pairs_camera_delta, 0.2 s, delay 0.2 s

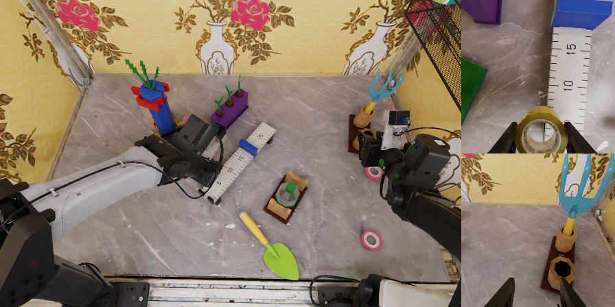R 371 -46 685, -4 -60 80, 100 -5 1, 44. L -59 42 704, 27 14 95, 83 48 -30, 48. Camera 726, -2 -49 -87

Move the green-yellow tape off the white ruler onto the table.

R: position x=-34 y=+55 z=-20 rotation rx=-8.2 ry=+0.9 rz=-4.3 grip=+1 | L: position x=-41 y=-8 z=+1 rotation rx=+2.3 ry=-0.5 rz=-4.8 grip=-44
